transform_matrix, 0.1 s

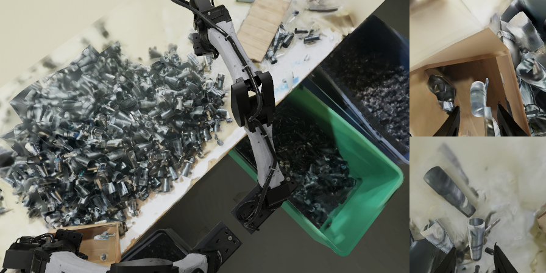R 484 -327 49, 15 -9 -98, -57 -82 -2, 40. L 312 386 60, 19 11 -98, 57 -82 2, 42. Camera 135 20 993, 15 -14 -98, -69 -72 0
right matrix: 0.805 -0.573 0.154 0.484 -0.567 -0.819 -0.087 -0.327 0.176 -0.017 -0.984 0.049; gripper: 0.040
left matrix: 0.800 0.571 0.187 0.312 0.561 -0.821 0.106 0.386 0.214 0.020 -0.977 0.060; gripper: 0.042

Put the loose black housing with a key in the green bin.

right matrix: 0.817 -0.565 0.118 0.483 -0.558 -0.825 -0.089 -0.327 0.148 0.006 -0.989 0.022
left matrix: 0.799 0.578 0.163 0.309 0.562 -0.816 0.136 0.391 0.212 -0.017 -0.977 0.060
